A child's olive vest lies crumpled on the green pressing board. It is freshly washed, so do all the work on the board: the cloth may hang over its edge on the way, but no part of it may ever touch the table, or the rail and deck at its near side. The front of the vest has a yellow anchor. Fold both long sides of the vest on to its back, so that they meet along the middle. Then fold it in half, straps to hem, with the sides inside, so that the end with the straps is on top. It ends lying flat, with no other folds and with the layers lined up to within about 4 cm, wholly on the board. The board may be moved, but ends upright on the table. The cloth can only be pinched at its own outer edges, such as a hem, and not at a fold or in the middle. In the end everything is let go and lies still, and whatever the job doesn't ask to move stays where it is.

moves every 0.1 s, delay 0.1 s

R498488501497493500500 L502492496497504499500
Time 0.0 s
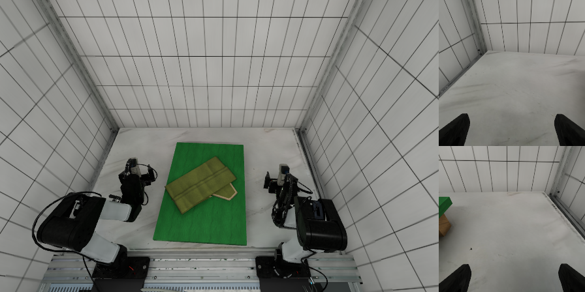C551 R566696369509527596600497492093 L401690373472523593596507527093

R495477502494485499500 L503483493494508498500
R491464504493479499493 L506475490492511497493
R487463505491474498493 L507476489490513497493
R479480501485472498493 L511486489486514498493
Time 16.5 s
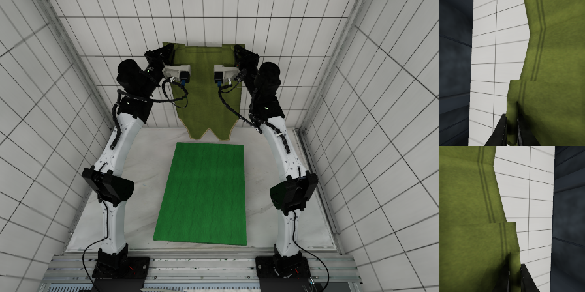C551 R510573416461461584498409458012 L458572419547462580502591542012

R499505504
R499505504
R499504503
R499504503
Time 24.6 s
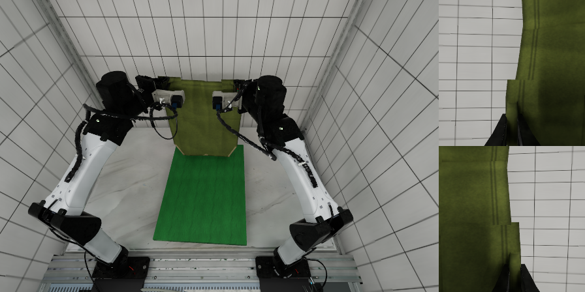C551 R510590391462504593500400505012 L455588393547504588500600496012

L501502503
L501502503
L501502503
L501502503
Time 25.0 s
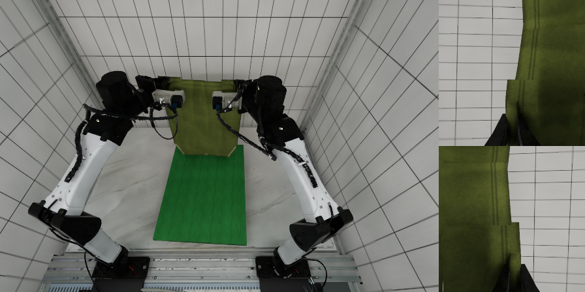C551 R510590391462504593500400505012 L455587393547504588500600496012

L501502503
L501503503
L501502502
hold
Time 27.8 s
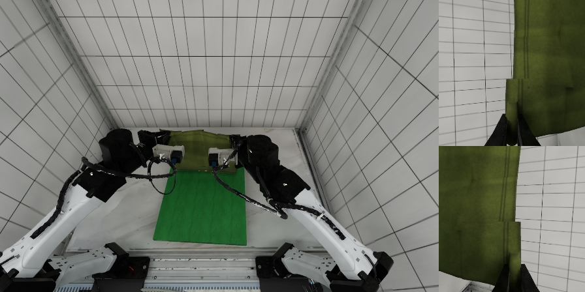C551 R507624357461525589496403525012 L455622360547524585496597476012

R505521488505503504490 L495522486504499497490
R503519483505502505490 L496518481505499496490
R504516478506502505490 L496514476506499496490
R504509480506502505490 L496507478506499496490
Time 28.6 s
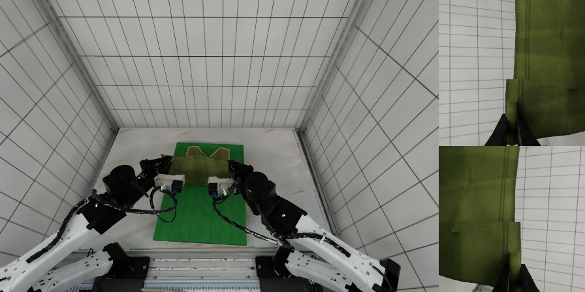C551 R505640341459519589496402519012 L455639344549519585496598480012

R508519471504505503490 L491518470503496498490
R509517476503506503490 L491517474503496498490
R510514482503506504490 L490515481503495498490
R510511487503507504490 L490512486502495498490
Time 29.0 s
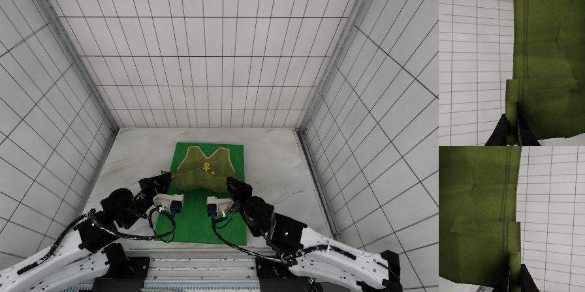C551 R505647331458517589495401516012 L455646334550516585496599483012

R510509490503506504490 L491508489502495498490
R509507491502505504490 L492506490502496498490
R508505493502505504490 L493505492501496498490
R507505494501504503490 L493504494501496498490
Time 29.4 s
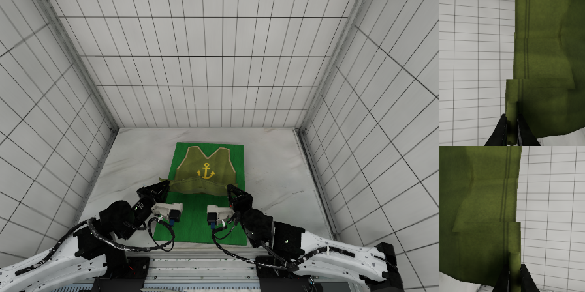C551 R505650327460515590496401514012 L454648330549514586497599485012

R506505495501504503490 L494505495501497498490
R506506495501503502490 L494505494501497498490
R506506495501503503490 L495505494
R506505496501502503490 L496503495
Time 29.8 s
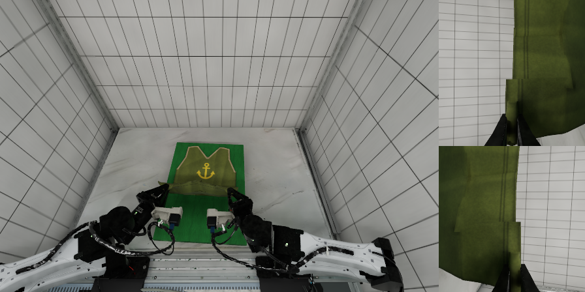C551 R506652324461514591496401513012 L453650327548513586498599486012

R505503498500502503490 L495501498
R505501500500502502490 L495500500
R504501500 L496499500
R504501500 L497499500
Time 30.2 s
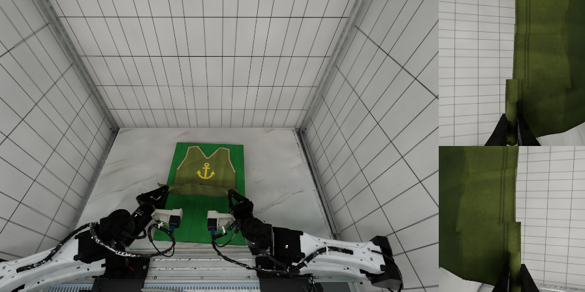C551 R506652324462513591497401513012 L453651327547513587498599486012

R504501500 L497500499
R503501500 L498500499
R502502500
R501502500
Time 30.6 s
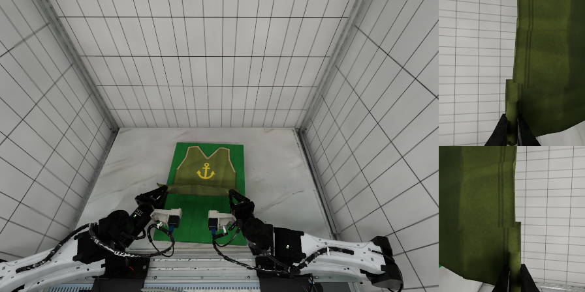C551 R507652324462512592499401513012 L452651327547512588500599487012

hold
hold
hold
hold
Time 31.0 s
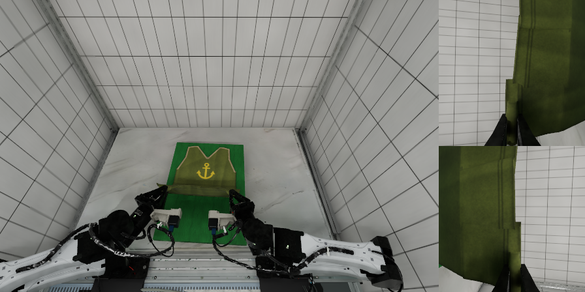C551 R507652324462512592499401513012 L452651327547512588500599486012

hold
R499514494 L500514494
R499527489502500500490 L499528488502500500490
R499538484 L498539484
R501525490502502502490 L497525491
R502516487501503505490 L495517489502497498490
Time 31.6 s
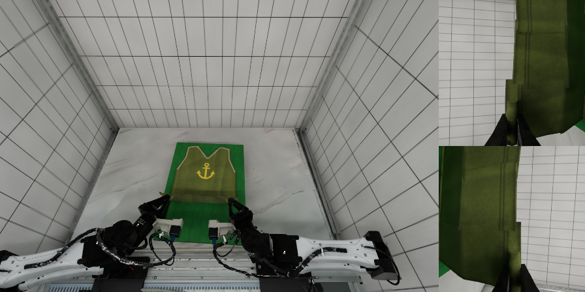C551 R506664319460513591494401511012 L453663321550513586496599487012

R502515483500504506490 L495515484501496496490
R501526475499503504490 L495525476500497497490
R503522484499504502490 L493520485499495499490
R506523484498505501490 L490518486498493498490
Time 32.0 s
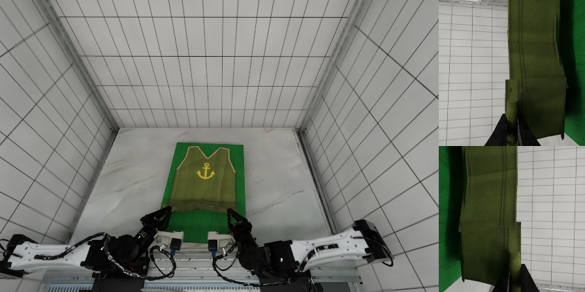C551 R505669312458511590498401512012 L454669314553512584497599487012

R507525481497506501490 L489520483497493498490
R505529474496504501490 L491530476496494501490
R507519483498505501490 L489527485497494503490
R513520483493505504490 L487525487494492503490
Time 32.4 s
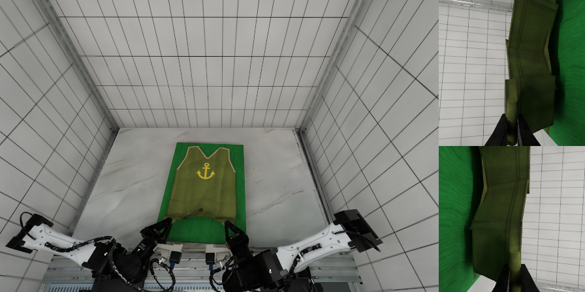C551 R503680304459517590494401516012 L455679305553517583495598483012

R513521478489505505490 L487519484488492498490
R512516481489504504490 L490512485489493497490
R512519481483505503490 L486520484484494498490
R513520483478506502490 L484522484479494498490
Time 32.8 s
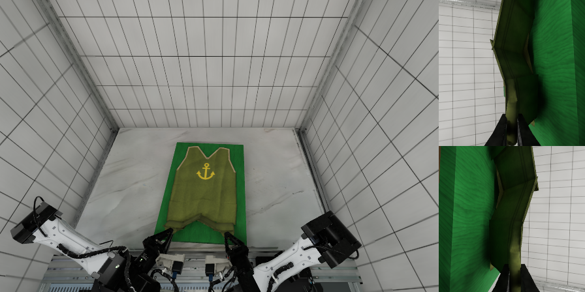C551 R503685297459523588498403524012 L455684300550525583494596474012

R510522484475505501490 L485523485474494498490
R508525484474504498490 L486523487473493500490
R506517489482503497529 L488517492481495503530
R504511493489501496529 L491509496490497504530
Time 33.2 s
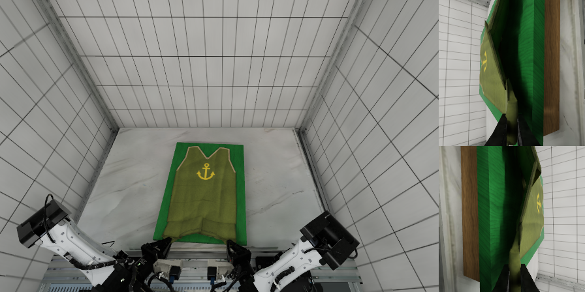C551 R505692292460544581506413550017 L452693294549545575500586449017

R504506497496500495523 L494502500496498505523
R504502499499500495500 L495498502500499505500
R505500501501500494500 L495496502502499505500
R505499501502500494500 L496495503502499505500
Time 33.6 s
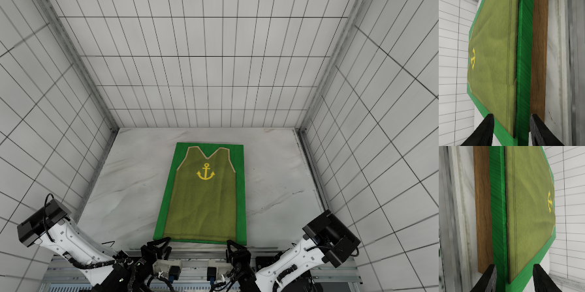C551 R505694291461547579506416554039 L452694293548549573500583444040

R504499502502500495500 L496496503503500504500
R509491489502500496500 L488491492503500504500
R513484477 L482485480503500504500
R512480494498500499500 L485480497499499501500
